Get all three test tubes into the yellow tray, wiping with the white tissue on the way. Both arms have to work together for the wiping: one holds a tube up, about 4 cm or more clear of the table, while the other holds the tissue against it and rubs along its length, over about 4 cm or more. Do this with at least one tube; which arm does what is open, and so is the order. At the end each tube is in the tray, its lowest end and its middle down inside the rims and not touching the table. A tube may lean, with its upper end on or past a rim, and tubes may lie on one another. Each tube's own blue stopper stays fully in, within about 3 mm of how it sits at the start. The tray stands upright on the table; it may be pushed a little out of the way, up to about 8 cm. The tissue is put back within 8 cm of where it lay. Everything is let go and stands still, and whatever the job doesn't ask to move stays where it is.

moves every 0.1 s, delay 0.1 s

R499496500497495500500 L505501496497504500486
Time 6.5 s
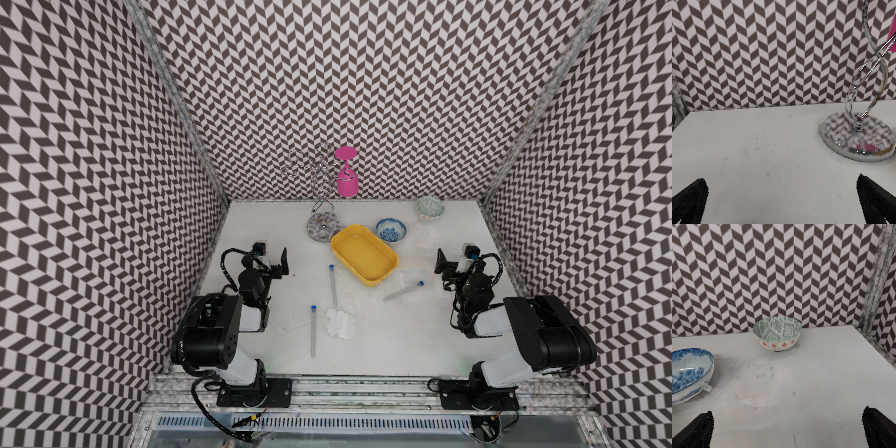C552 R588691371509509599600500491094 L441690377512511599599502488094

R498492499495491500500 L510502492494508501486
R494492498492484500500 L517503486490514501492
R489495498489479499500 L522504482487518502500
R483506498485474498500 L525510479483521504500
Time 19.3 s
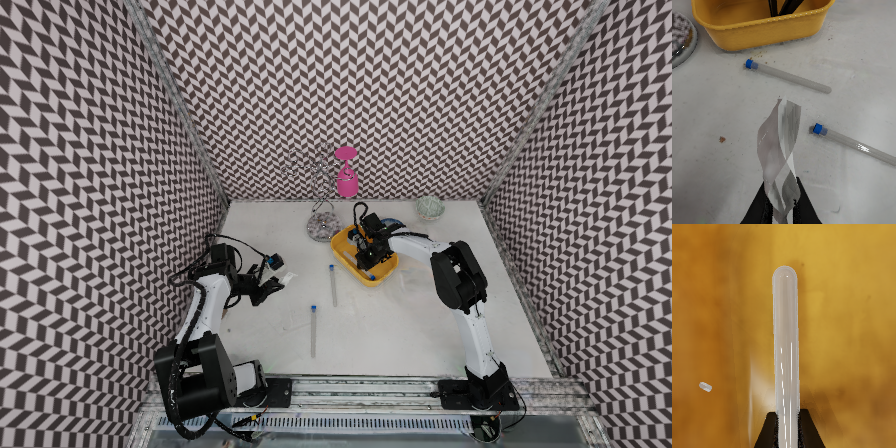C552 R514724374465593510574520564014 L457693342568569526541494409012

R496502506503500501514 L501493505504500496490
R499503508504501499500 L501493505504500496490
R499503508504501499500 L501493504504500496490
R499503508504501499500 L501493504504500496490
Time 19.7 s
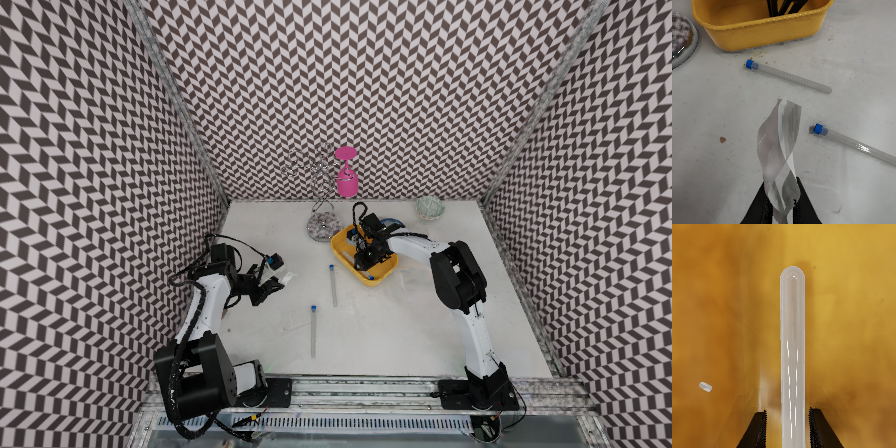C552 R512723373463593510573522565028 L457693342568569526541494409012

R499489508504503499500 L501493504504500496490
R500474509505504499500 L501493504504500496490
R500460509505506498500 L501493504504500496490
R499445509506507499500 L501494504503500497490
R495432510508507501500 L502495503503500497490
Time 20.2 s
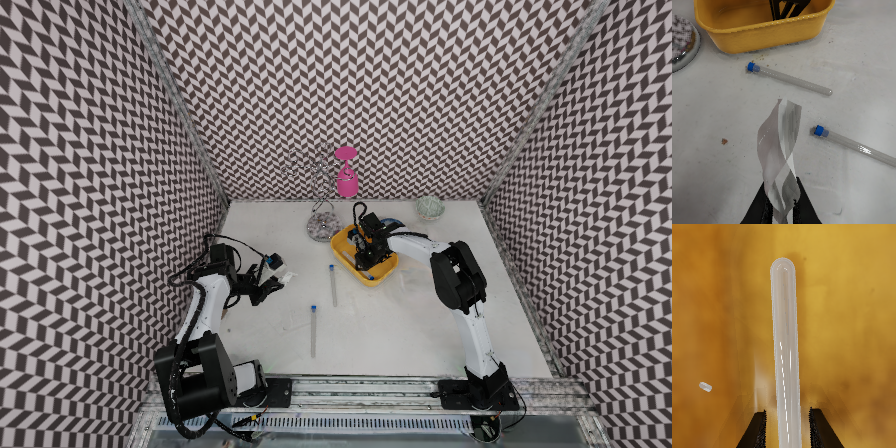C552 R514722373467594509576520562028 L457692343568568527541495409012

R494439509508505502500 L501495503502500497490
R491436504510508502500 L501495503502500497490
R490436498510510501500 L501495503502500497490
R489437495509511501500 L501495503502500498490
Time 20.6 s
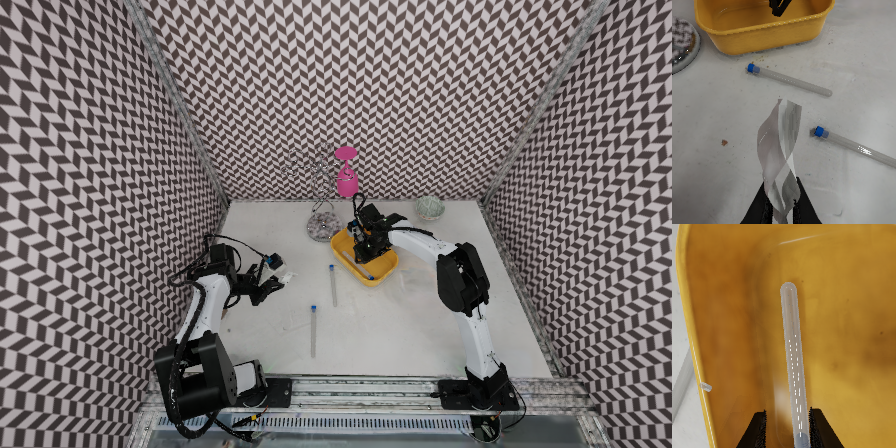C552 R513712373470594513580518558028 L457692343569568527540495409012

R483445488511515501517 L501495503502500498490
R479456482513518500517 L501495503502500498490
R481468479512519500509 L501495503502500498490
R479480479512519500500 L501495503502500498490
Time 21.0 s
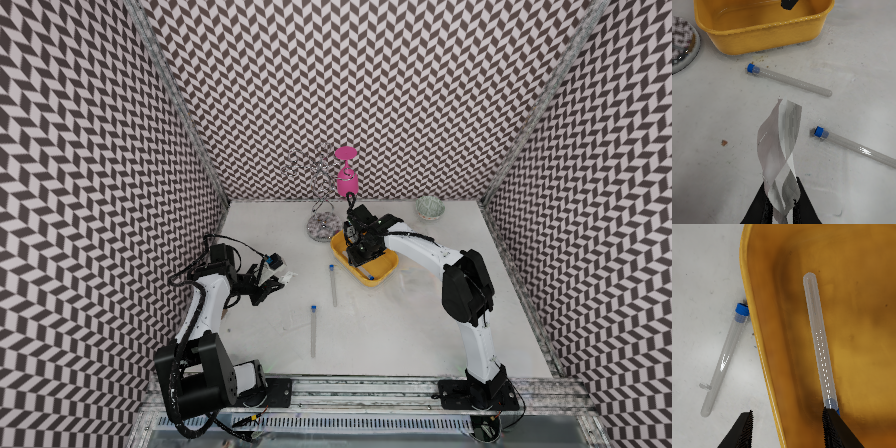C552 R507704366476595519586512550045 L457692343569567527540495409012

R480488484513521501500 L501495503502500498490
R479491485514522501500 L500495503
R482485494513517503500 L499496502
R480484495514517505500 L499497502
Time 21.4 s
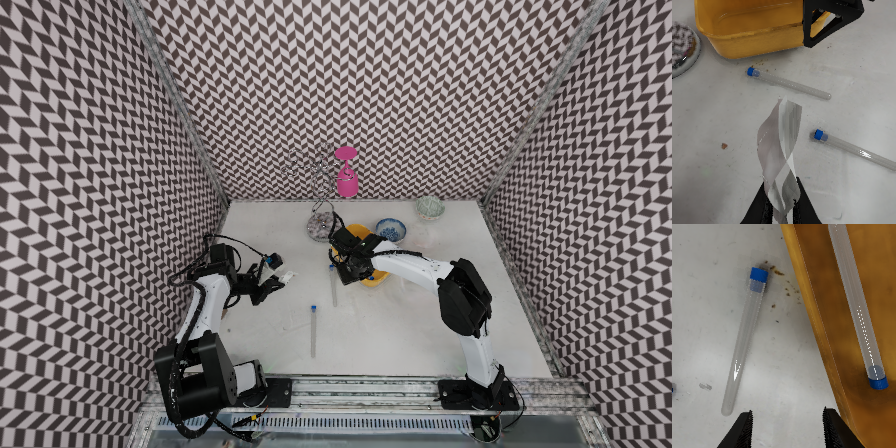C552 R502709354487596524592503538045 L458692343570566527540495409012

R479487494513517505500 L499497502
R480492491513518503500 L499497502
R480491491512515503500 L499497502
R483497495510513503500 L499498502
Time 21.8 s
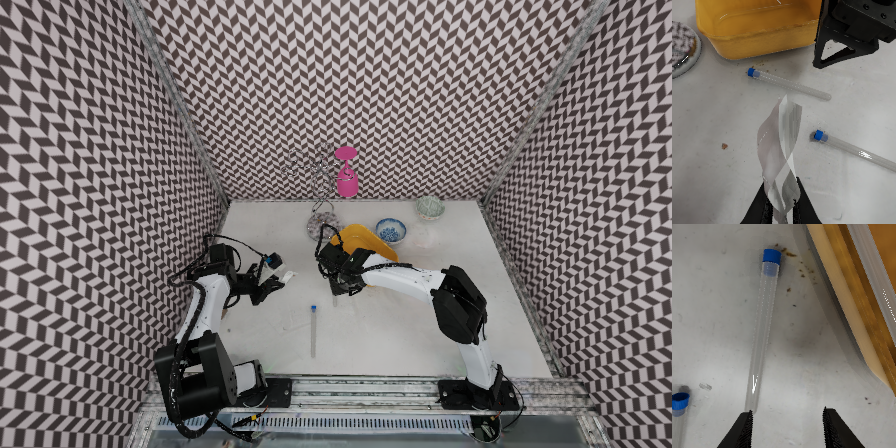C552 R497710348492595532596499527045 L458692343570566527540495409012

R488503502509512503500 L499498502
R491505504508510502500 L499497502
R492504505507509502500 L499497502
R490500505507507503500 L499497502
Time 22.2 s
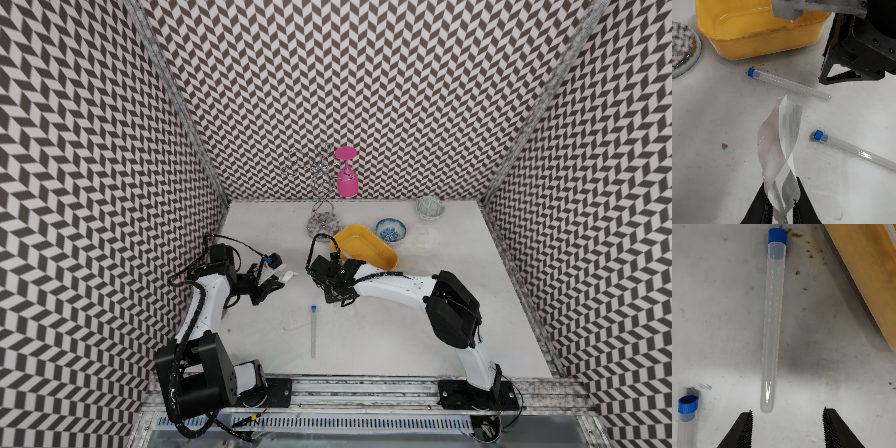C552 R494714345496594535598497519045 L458692343570566527540495409012

R489498505507505503500 L499498502
R490497505507505503500 L499498502
R491498505507505503500 L499498502
R491498504507504503500 L499498502
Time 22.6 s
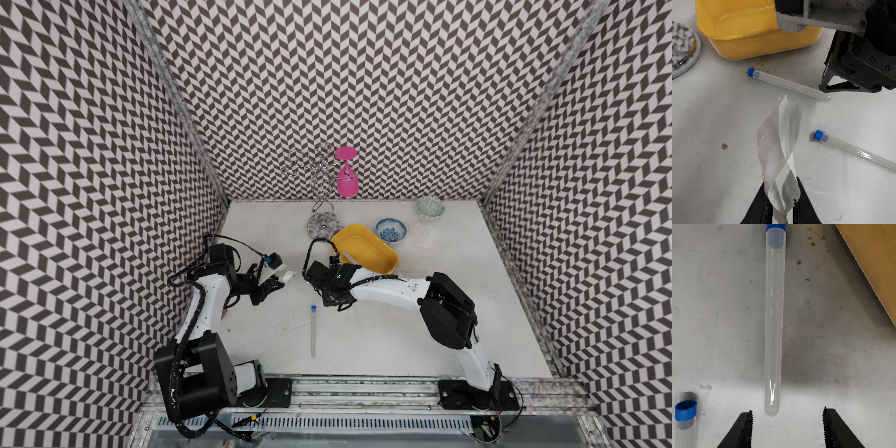C552 R493716343498593536599496515045 L458691343570566527540495409012

R491497505507504502500 L499498502
R492495507506503502500 L499498502
R493493509506502503500 L500498502
R493489510506502503500 L500498501
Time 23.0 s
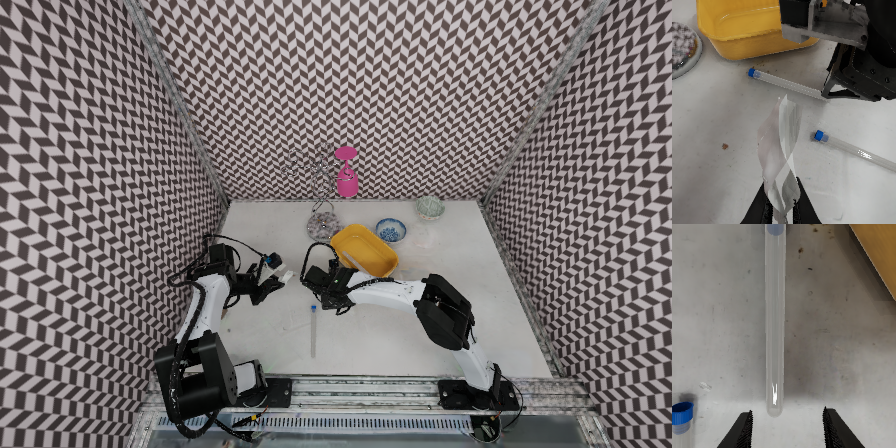C552 R493718342500593536599495513045 L458691343570566527540495409012

R492488510506502504500 L500498501
R493488510506502504500 L500498501
R492488510506502504500 L500498501
R493488510506502503500 L500498501
R493488510506502503500 L500498501
R492488510506502504500
R492488511507501504500
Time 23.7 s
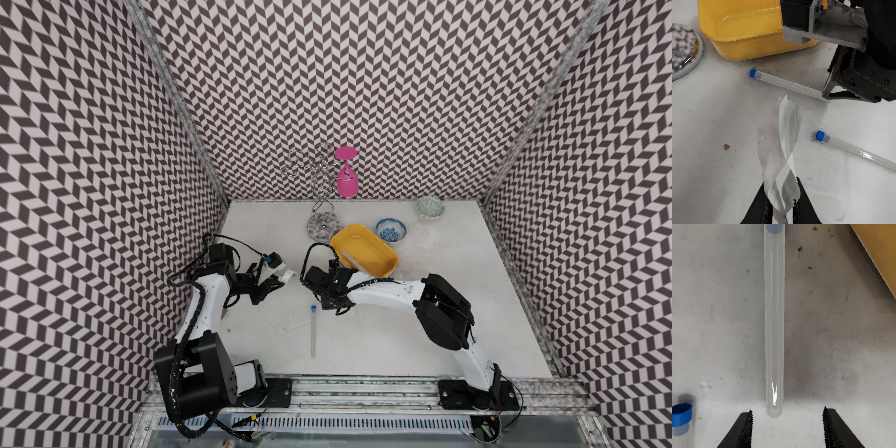C552 R493718342500593536599495513045 L458691343570566528540495409012

R492488511507501504500
R493488510506501503500
R493488510506501503500
R493488509506501503500
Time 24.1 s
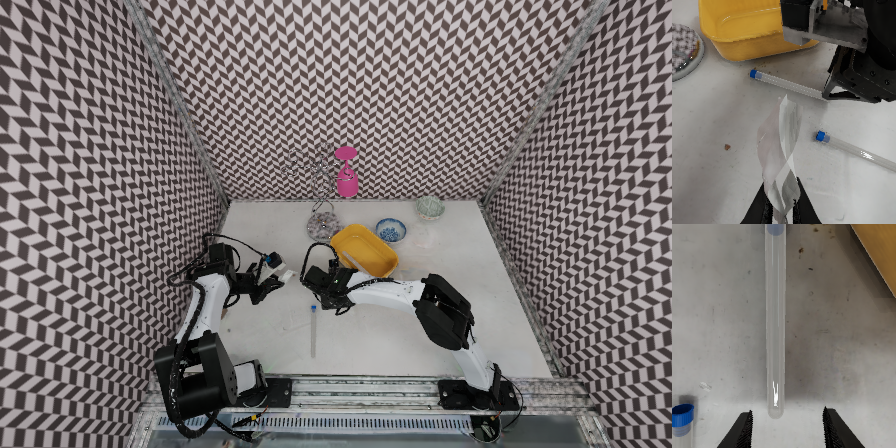C552 R493718342499593536599496513045 L458691343570566528540496409012

R493488510506501503500
R493488510506501503500
R493488510506501503500
R493488510506501503500
R493488510506501503500
R493489509506501503500
R493490507505501503500
R494491505503501503500
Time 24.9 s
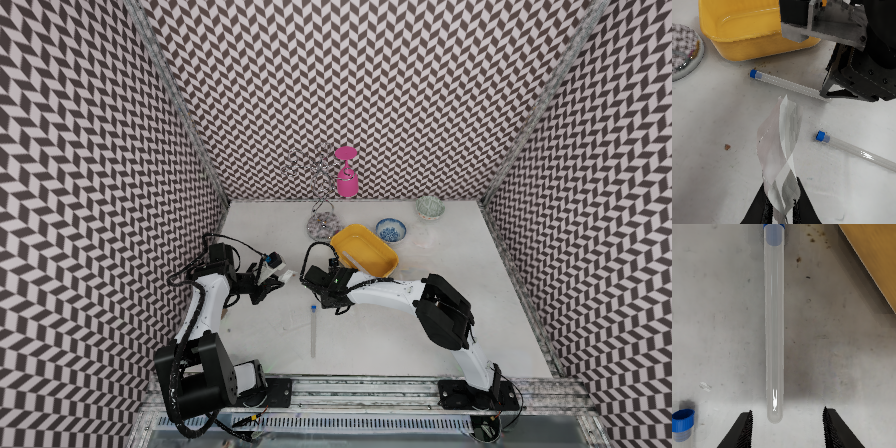C552 R493718343500592539599495512045 L458691343570566528540496409012

R495492503502501503500
R495493503502500503500
R495493502502500503500
R495493502
R496494502
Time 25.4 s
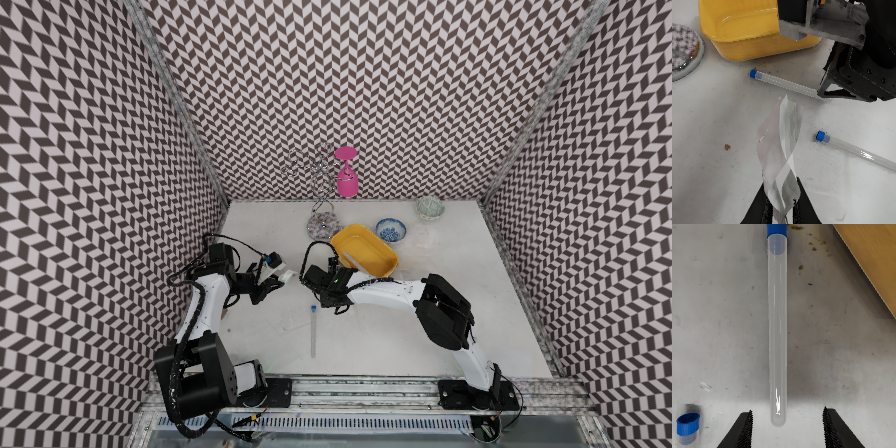C552 R492717344499592540599496512045 L458691343570566528540496409012

R497494501
R497494501
R497494501
R497494501
R497494501
R497494501
R497494501
R497494501
R497500501501501501500
R496505501
R495511500501502501500
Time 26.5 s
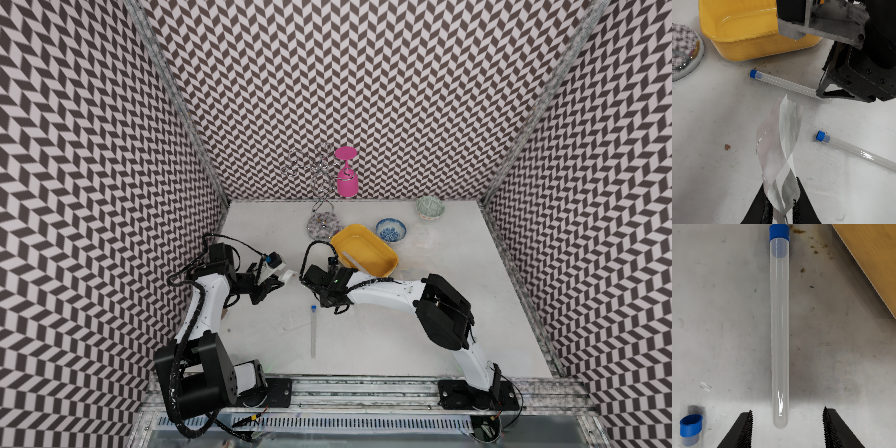C552 R491717344498591541599497511045 L458691343570566528540496409012

R495517500
R497522499
R500526499
R503528498
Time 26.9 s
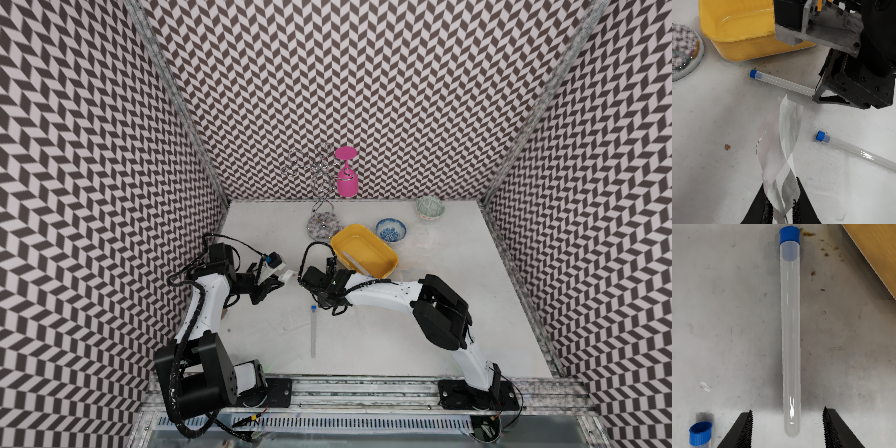C552 R489719345496590543599499510045 L458691343570566528540496409012

R503529498
R503525498
R503521498
R503515498499501499460
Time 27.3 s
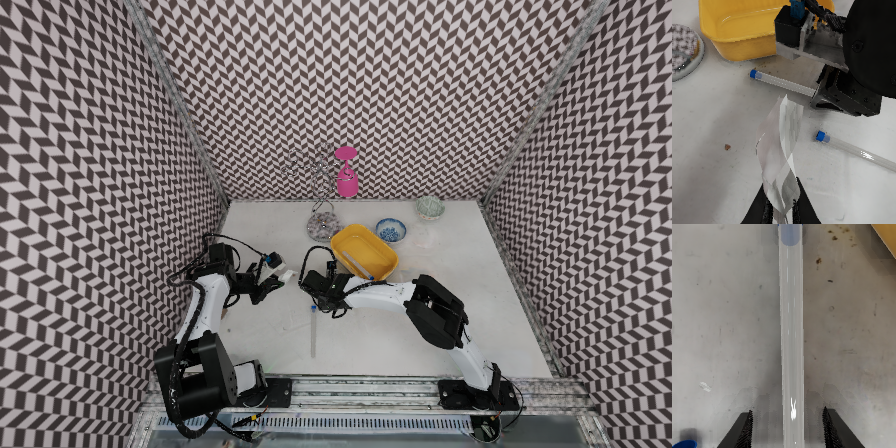C552 R489724345497590543599499510045 L458691343570566528540496409012

R504513498499501498460
R504512497498501498476
R505512497498501497488
R505512497498501497488
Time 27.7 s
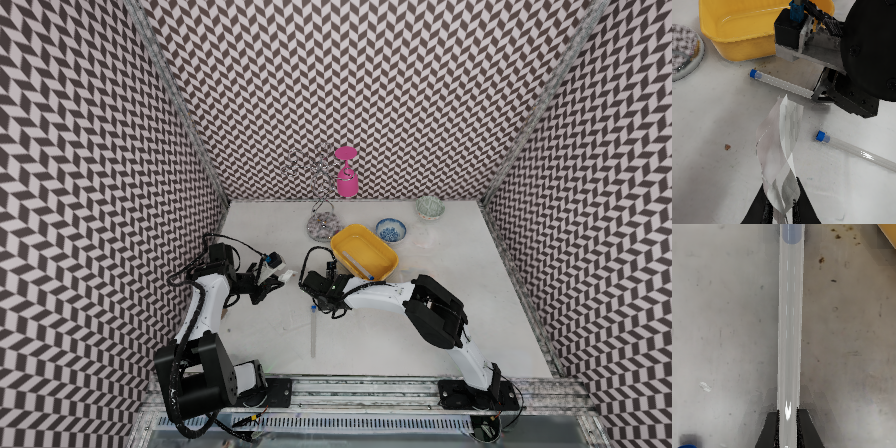C552 R489724345496590543600500510012 L458691343570566528540496409012

R505512497498501497488
R504504497498498501490
R504495497497495505490
R504485496496491511490
R501475494495487516490
R498467496494485521490
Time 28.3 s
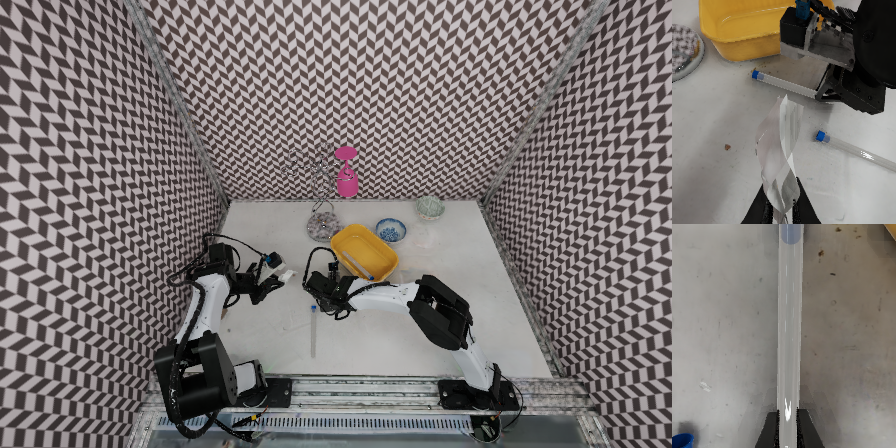C552 R491724343491591541599504513012 L458691343570566528540496409012

R491462499495484524490
R488463498494483525490 L513503502
R487465495493482525490 L526506503
R488470493493482523490 L538510504
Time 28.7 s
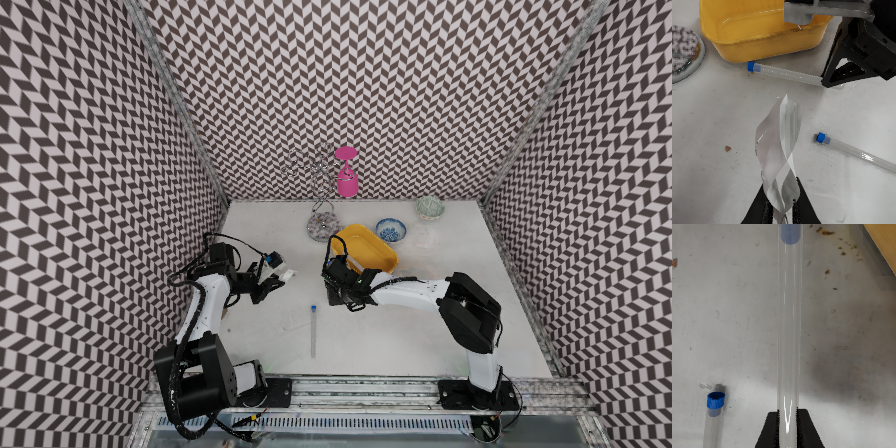C552 R492713344469589535594524523012 L460690344571565528539497408012

R489473492493483521490 L538516505498497501490
R489475492494485518490 L532517509498494501490
R491479492496487515490 L520515512499492502490
R492481492496489513490 L515512513500492502490
